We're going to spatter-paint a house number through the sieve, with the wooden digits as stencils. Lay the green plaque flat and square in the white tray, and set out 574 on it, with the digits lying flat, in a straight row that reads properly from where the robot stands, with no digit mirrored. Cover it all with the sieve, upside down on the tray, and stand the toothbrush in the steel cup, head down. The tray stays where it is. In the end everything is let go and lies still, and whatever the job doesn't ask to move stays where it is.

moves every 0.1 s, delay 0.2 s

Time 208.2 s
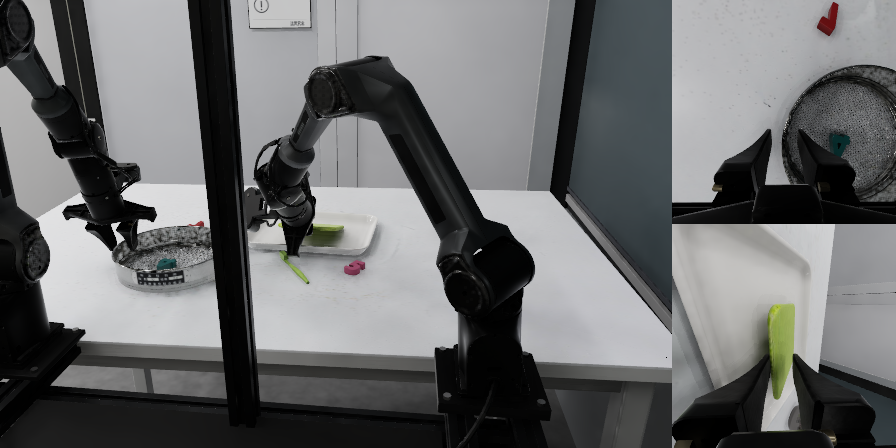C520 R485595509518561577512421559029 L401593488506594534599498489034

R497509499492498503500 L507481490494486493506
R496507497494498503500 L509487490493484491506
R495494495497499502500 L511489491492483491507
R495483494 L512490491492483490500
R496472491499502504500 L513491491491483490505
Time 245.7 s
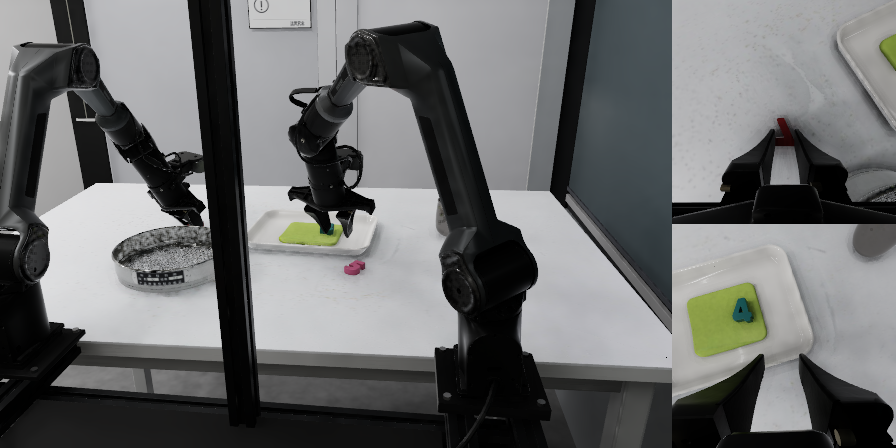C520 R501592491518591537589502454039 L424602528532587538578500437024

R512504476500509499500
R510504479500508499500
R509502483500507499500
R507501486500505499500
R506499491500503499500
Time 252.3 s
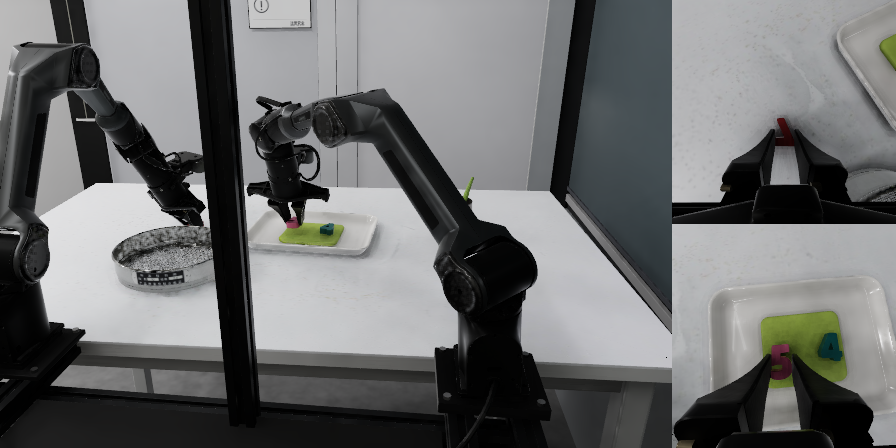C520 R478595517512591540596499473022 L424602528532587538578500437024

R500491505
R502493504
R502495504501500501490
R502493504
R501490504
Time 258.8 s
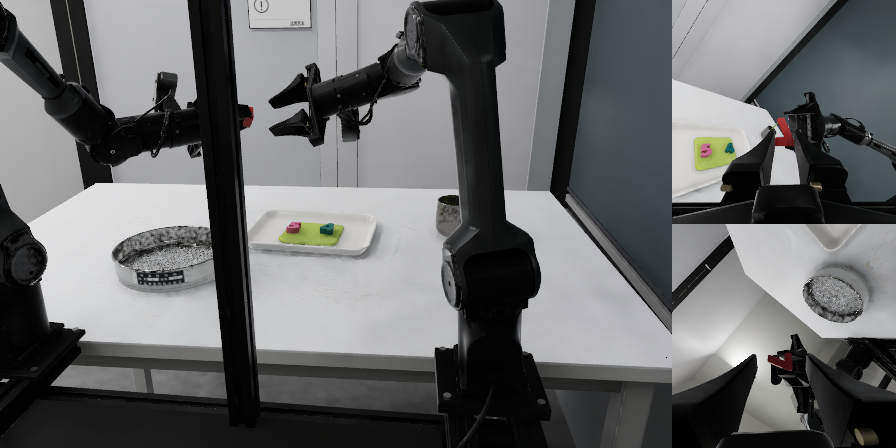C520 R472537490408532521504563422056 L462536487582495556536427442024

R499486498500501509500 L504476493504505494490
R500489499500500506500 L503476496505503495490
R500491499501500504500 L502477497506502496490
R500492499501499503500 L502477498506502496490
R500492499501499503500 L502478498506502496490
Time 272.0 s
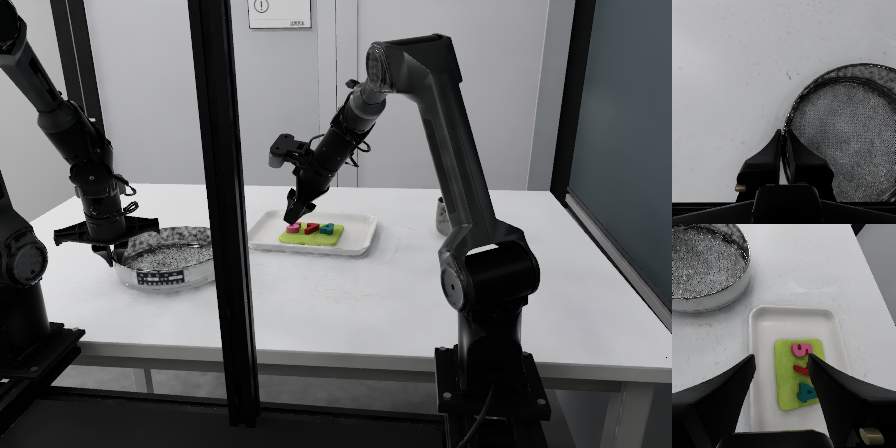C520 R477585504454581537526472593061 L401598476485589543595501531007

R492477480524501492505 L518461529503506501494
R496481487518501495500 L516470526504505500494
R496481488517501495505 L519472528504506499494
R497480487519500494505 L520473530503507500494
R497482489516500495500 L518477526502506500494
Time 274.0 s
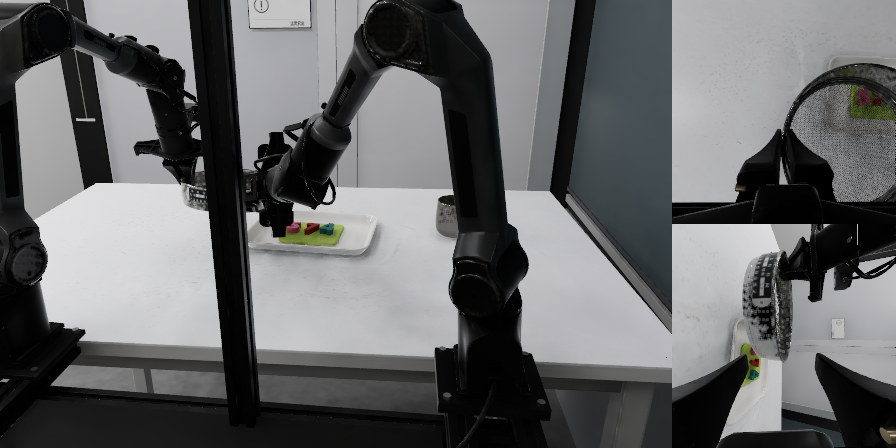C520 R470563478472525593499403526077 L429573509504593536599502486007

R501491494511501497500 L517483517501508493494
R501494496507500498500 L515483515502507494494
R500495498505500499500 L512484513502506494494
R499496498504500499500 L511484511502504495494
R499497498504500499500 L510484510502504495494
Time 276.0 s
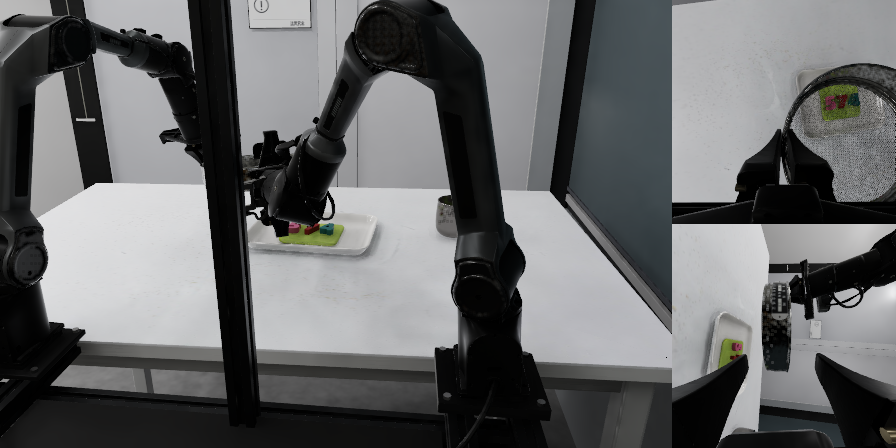C520 R471559475474511596493401510077 L440568517520593532594491468007

hold
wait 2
R498501503
R497502506
R494503514500501500500
R492502520
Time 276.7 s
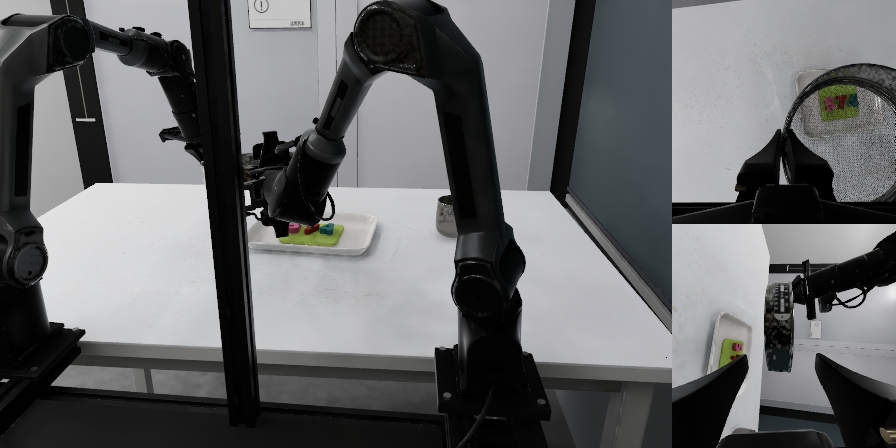C520 R470560475474512596492401510077 L440568517520592532594491468007

R492500519
R493500517
R494501515500501501500
R495500514
R496500513
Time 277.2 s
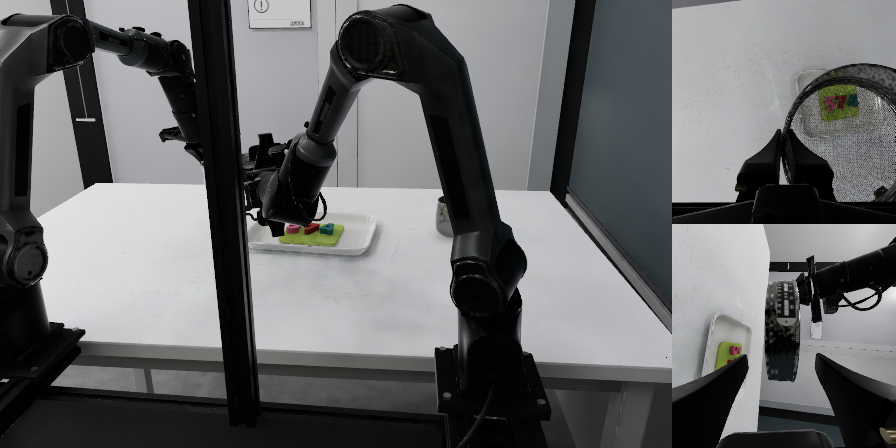C520 R468562481475511596492401509077 L440568517520592532594491468007

R496499512
R497499510
R497499509
R497499510
R497498509
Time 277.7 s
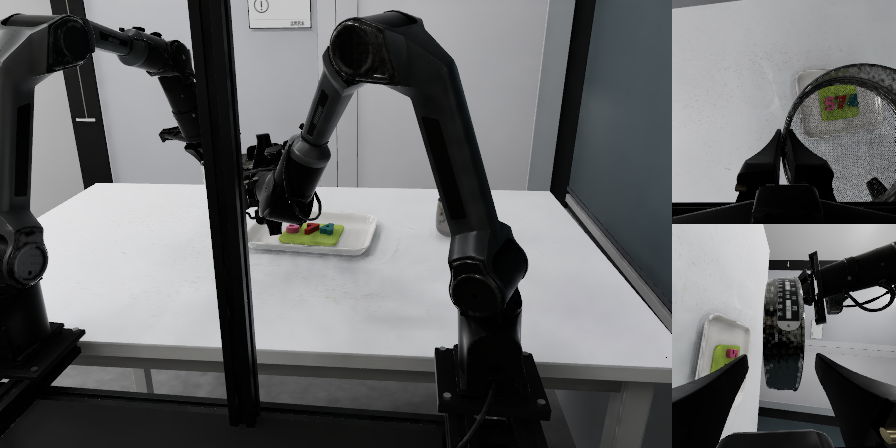C520 R467562484476511596492401509077 L440568517520592532594491468007

R498498507
R498498504
R499498503
R499498503
R499498503499500501460
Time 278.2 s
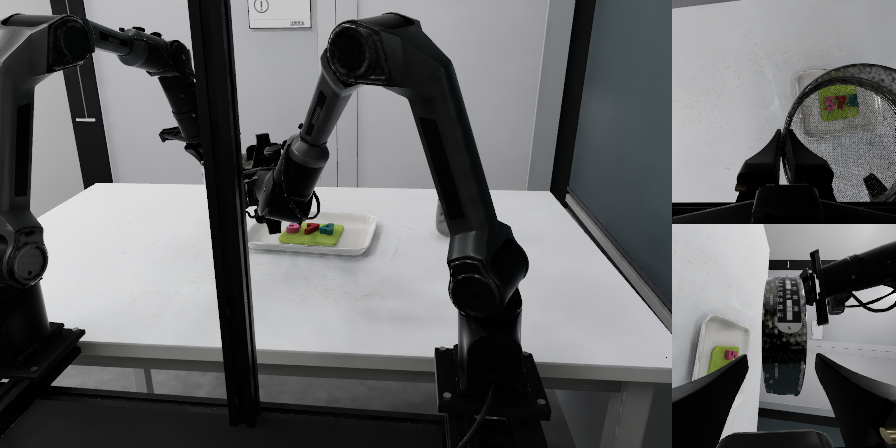C520 R467563486476511596492401509077 L440568517520592532594490468007

R499498503500500501460
R499499502500500501460
R500499501500500501460
R500499500500500501460
R500499500500500501460
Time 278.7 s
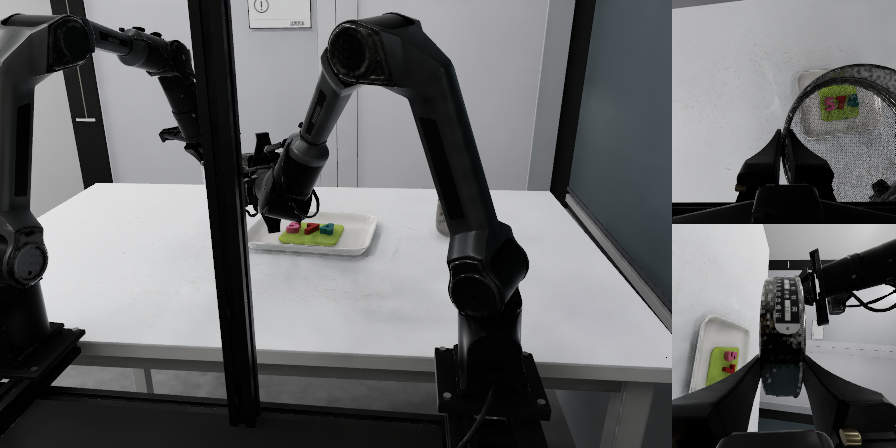C520 R466562487475511596493401510043 L439568517520592532594491468007

R500499500500500500460
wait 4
L500500500500500500530
L500500500500500500530
L500500500499500500521
R501494501 L500504499
R502492501503501501490 L500504499
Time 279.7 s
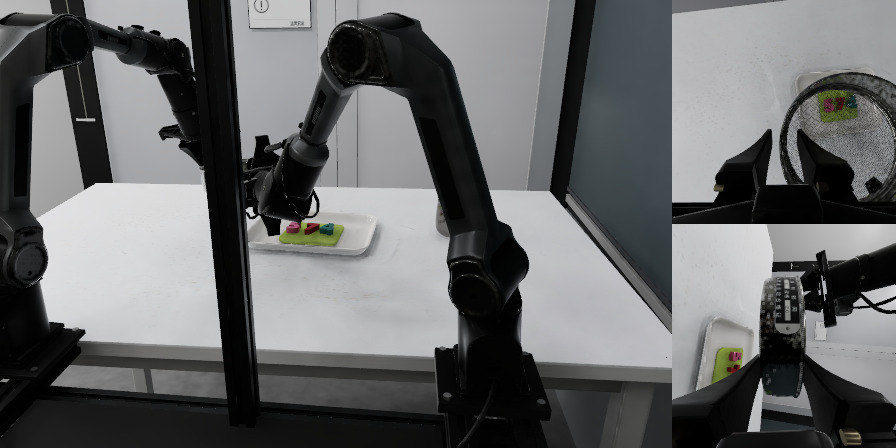C520 R466565486475515596492401513043 L440567518521592534594490468035

R502492501503501501490 L500504499
R501493501503501501490 L500504498
R501495501 L499499499
R500497500 L499492500
L493478502500500500500
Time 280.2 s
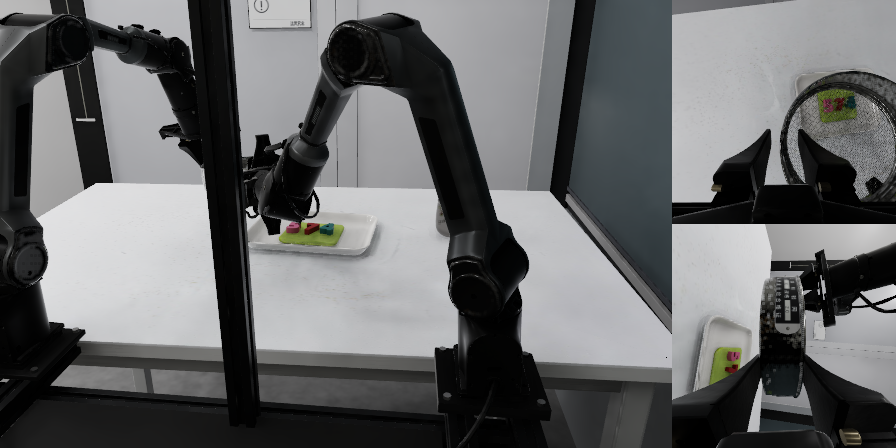C520 R466563487475512596493401510043 L440566517521592533594490468035

L487468503502500499500
R499500500497501512490 L473474503504500499500
R499500500494502525490 L462480501506501498500
R500500500493502527490 L465488500506501498500
R500500500491503534490 L463496500507501498500
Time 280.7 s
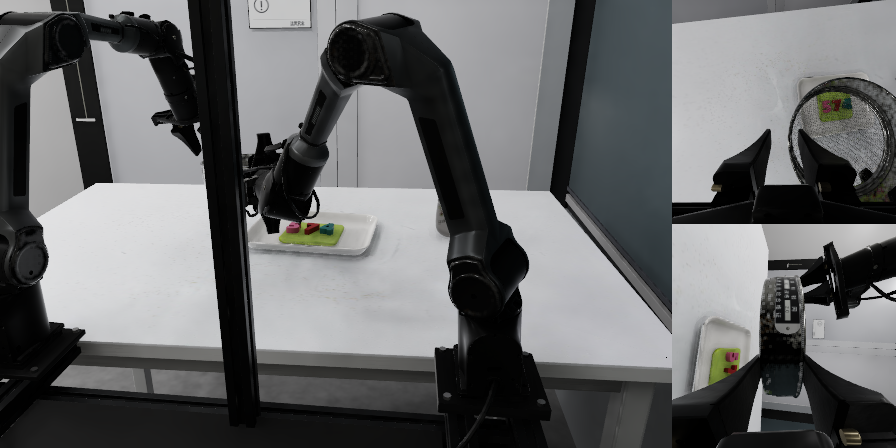C520 R466563487476511596499401512043 L435559519522591534594489469035

R499501500489503541490 L462499500508501498500
R500502500490503539490 L465500500508501498500
R500502500489504546490 L471499501507500499500
R500503500487505553490 L477498501506500499500
R500503499484505560490 L486498501505500500500
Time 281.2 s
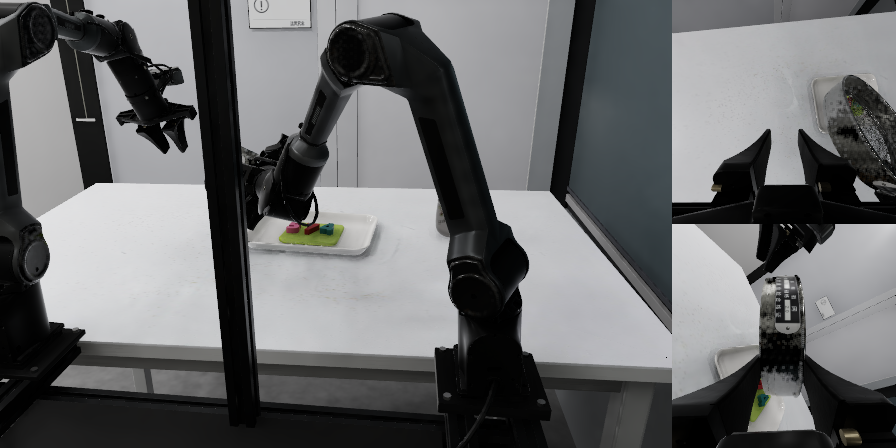C520 R466562487476511596548415522043 L420558518525588540594488468035

R500503499483505563490 L492498501504501500500
R500504499483506564490 L497497501
R500504499483506565490 L498497501
R500504499483506565490 L498497500
R499503499484506565490 L497497500
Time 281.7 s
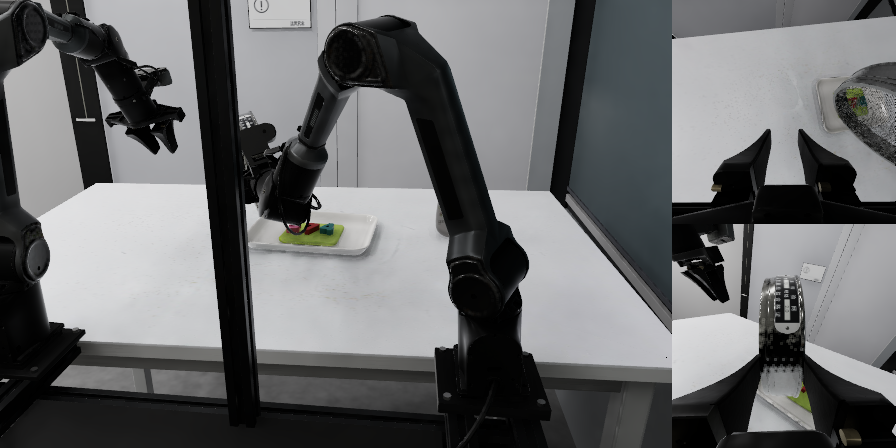C520 R467562487476512596597493525043 L417558518526587543594488467035

R498502499484506564490 L498498501
R498502499484506564490 L498499501
R498502499484506564490
R498503499483505564490
R498504499484505558490
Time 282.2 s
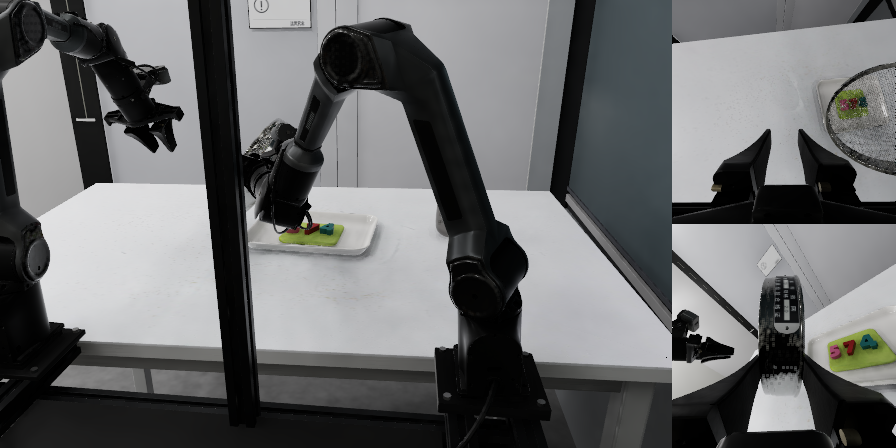C520 R467562487476511597571570509043 L416558518526586544594489466035

R498505499486504552490
R502508502490504532490
R506510505493505516490
R516518512493508504490
R526524518492512501490
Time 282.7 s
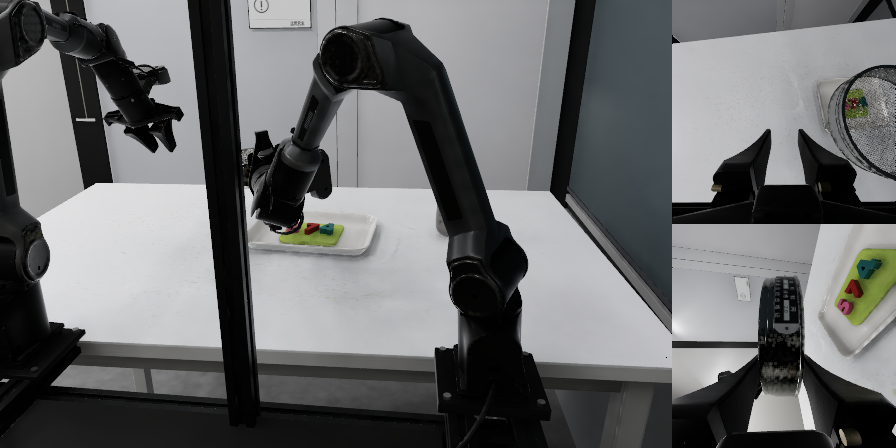C520 R468562488477511597508599491043 L416558518526586544594489466035

R527523518493511500490
R529525518493512500490
R526524517493511500490
R524523516493510500490
R519520512494508500490
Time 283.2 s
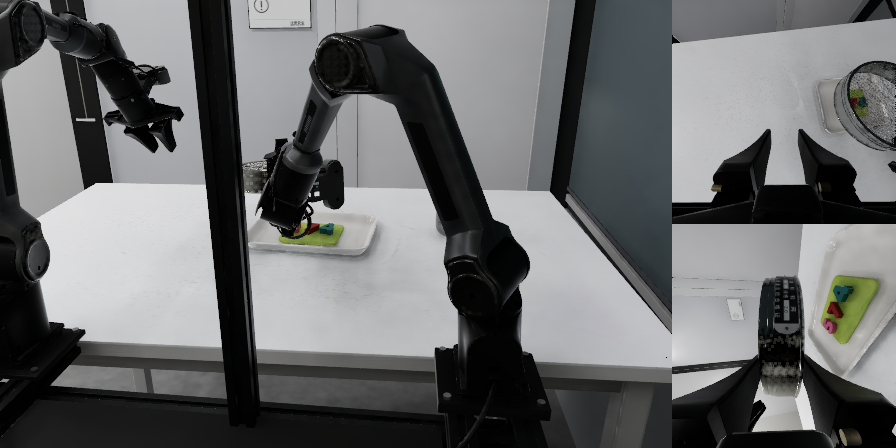C520 R477568494492517598503599483043 L416558518526586544594489466035

R514519508495506499490
R510519506496504499490
R507518505497503499490
R507517504497503500490
R506514503498502500490
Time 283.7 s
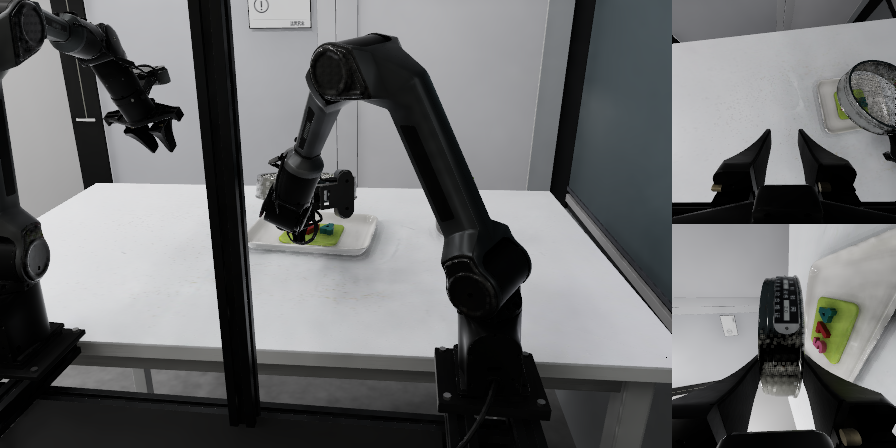C520 R484574498502522598500598478043 L416558518526586544594489466035

R506512503498502500490
R504512502
R502512502
R501511501
R501508501
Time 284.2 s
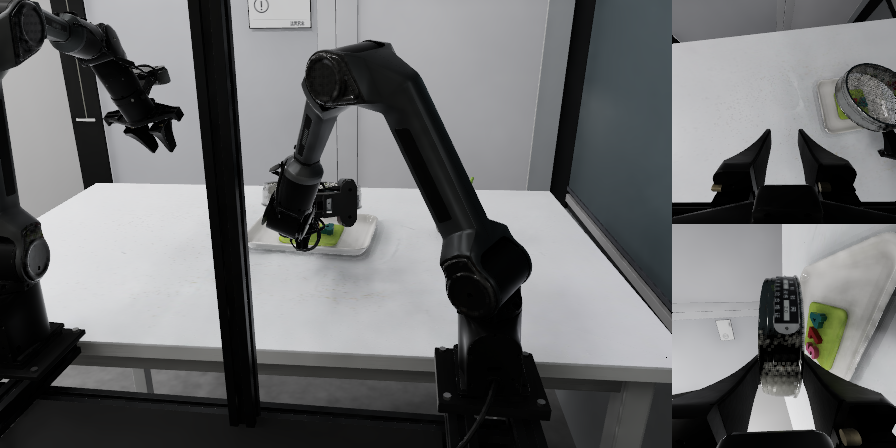C520 R486578499504524597498597476043 L416558518526586544594489466035

R501505500
R500503500
R500502500
R500503500
R500503500
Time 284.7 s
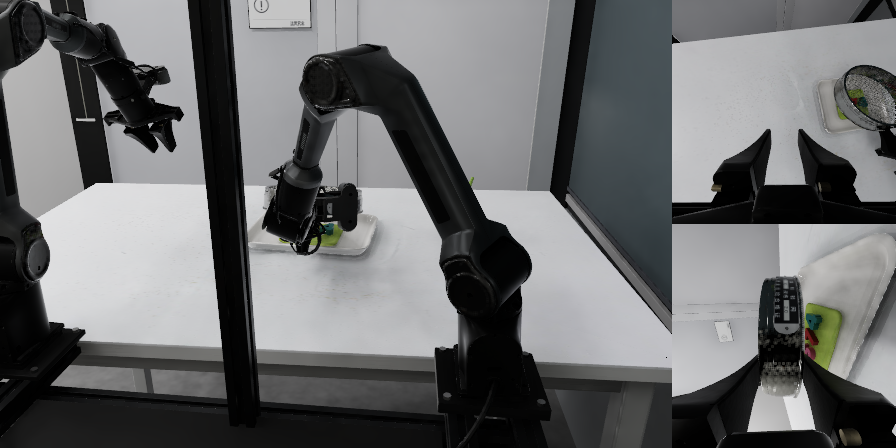C520 R486580499505524597498597476043 L416558518526586544594489466035

R500503500
hold
hold
hold
hold
hold
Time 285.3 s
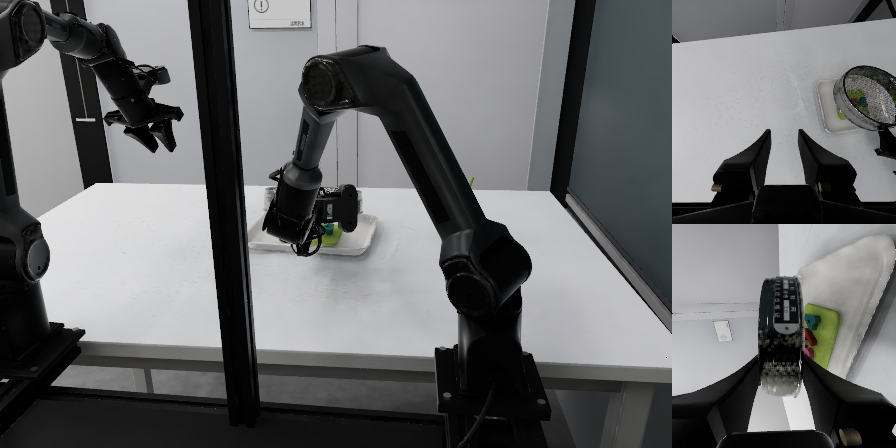C520 R486580499505524597498597476043 L416558518526586544594489466035

hold
R500501500
R500503500
R499505500
R498506500
R498505500
R497503500
R496501500
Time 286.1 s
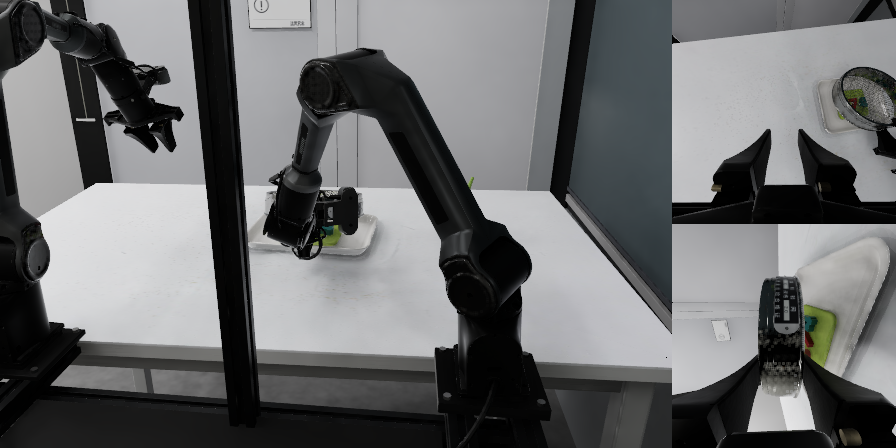C520 R487582499505525597500597475043 L416558518526586544594489466035

R496499500
R496499500498499502490
R496500501496498502490
R496503502489497501515
R497506503483495501515
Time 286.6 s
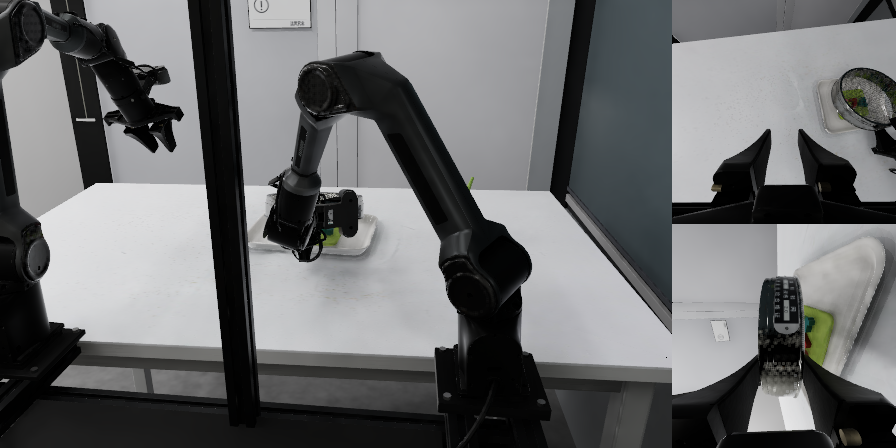C520 R487583499505525597500597475043 L416558518526586544594489466035

R497511503478494500530
R499516502474493500519
R498518500473493500518
R496519498474493500510
R494517494479493501507
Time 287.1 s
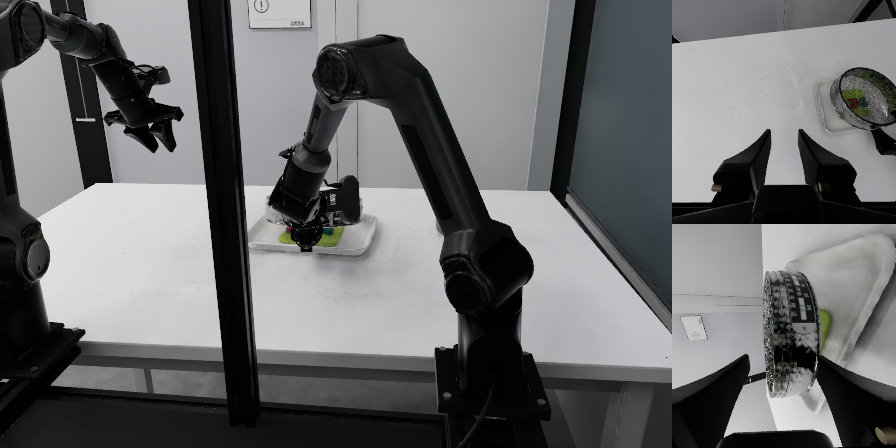C520 R486585502500547588504588453078 L416558518526586544594489466035

R492516492483494502500
R492514488489495503500
R491512487493497504500
R491513484496498504500
R491516480496498503500
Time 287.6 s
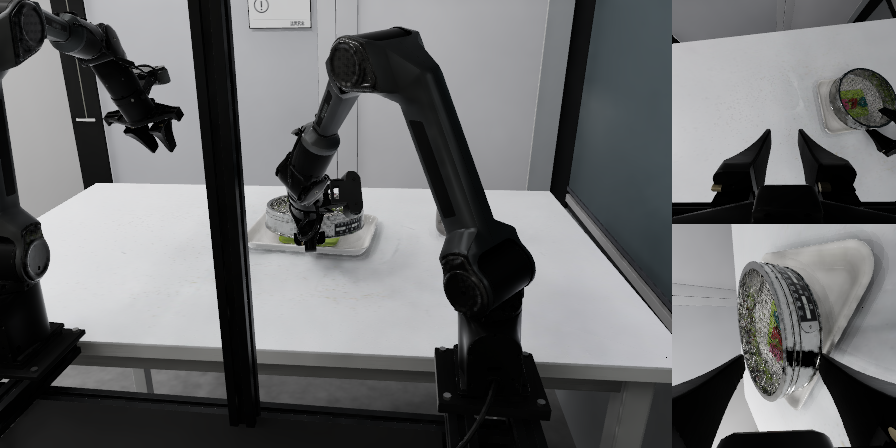C520 R486589501497562578508578438084 L416558518526586544594489466035

R489510472496497502500
R489504466496496502500
R488492457496493502500
R488484451496492502500
R490486456496493502500
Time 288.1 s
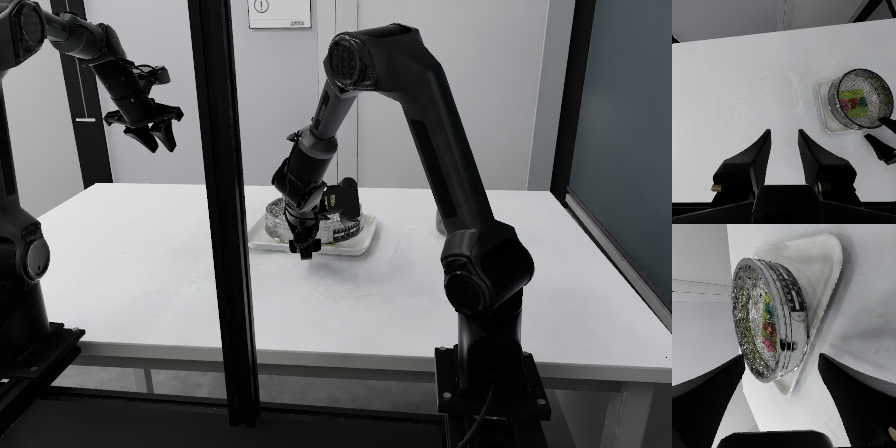C520 R484589494494562578509578438084 L416558518526586544594489466035

R493492465495495501500
R497501477495497501500
R498507485495498501500
R499509489495499501500
R498510490495499501500
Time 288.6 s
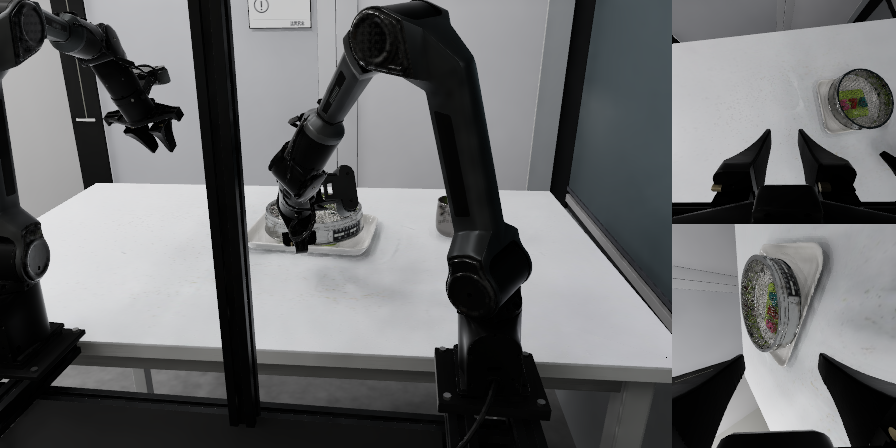C520 R481581483488562578512579440084 L416558518526586544594489466035

R498510490495498501500
R497509491496498501500
R497508492496498501500
R497506494497499502500
R498504496
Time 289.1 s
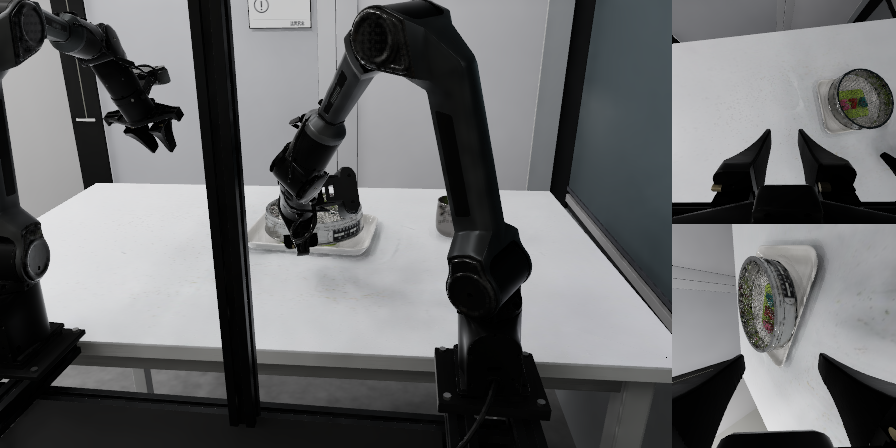C520 R481583481488563577513577438084 L416558518526586544594489466035

R499502498
hold
hold
hold
hold
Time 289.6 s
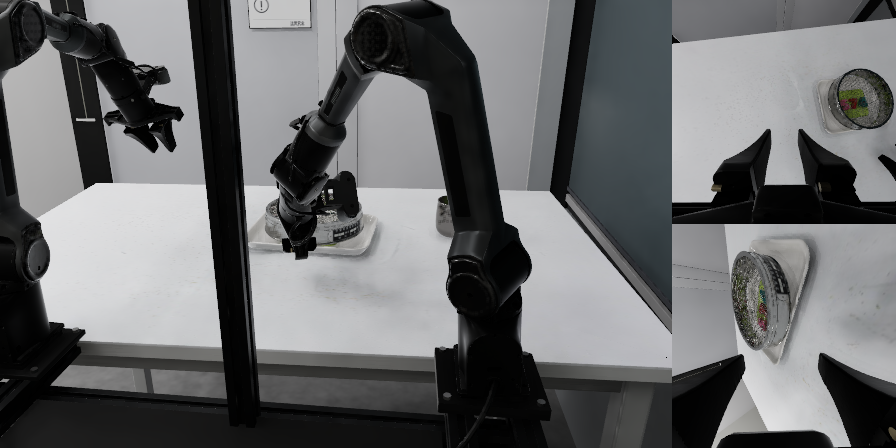C520 R481584480487565575512576436084 L416558518526586544594489466035

hold
hold
hold
hold
hold
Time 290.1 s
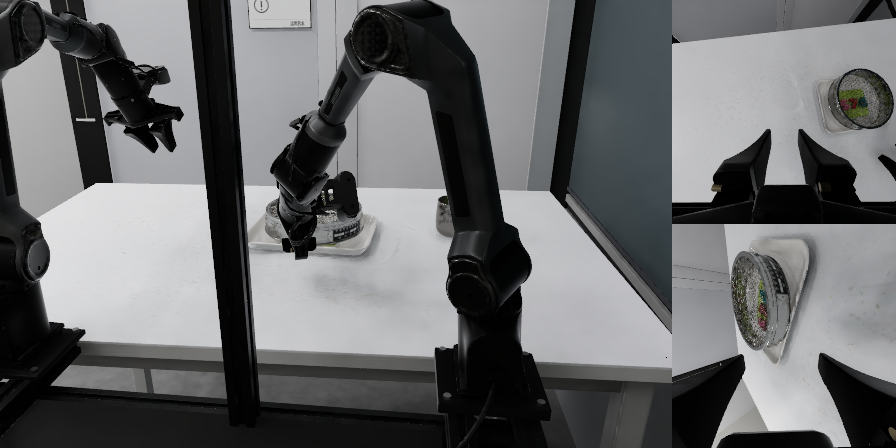C520 R481584480487565575511576436084 L416558518526586544594489466035

hold
hold
hold
hold
hold
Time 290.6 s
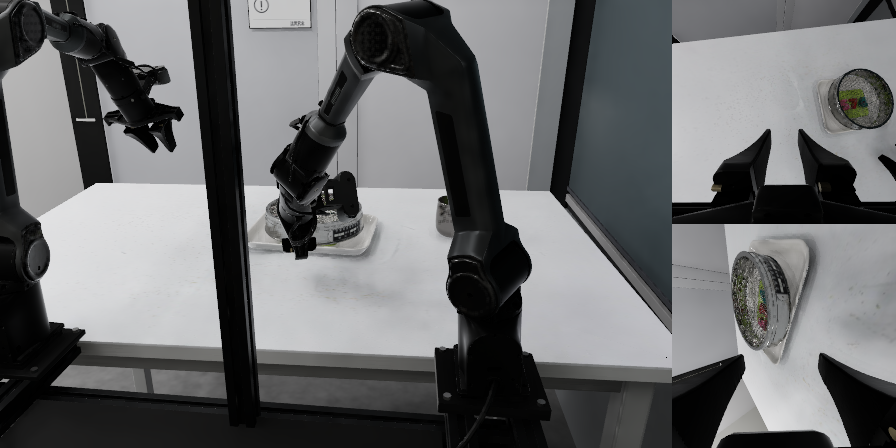C520 R481584480487565575511576436084 L416558518526586544594489466035

done
